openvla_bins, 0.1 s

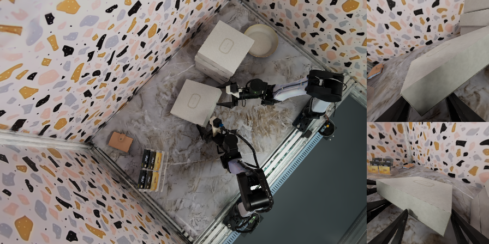R 171 -126 1095, -97 7 21, -4 -99 16, 79. L 96 7 1102, -66 -65 37, 75 -55 37, 58. Camera 1164, 0 -16 -99

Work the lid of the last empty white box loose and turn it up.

138 133 127 120 130 132 216 128 127 127 130 128 128 152
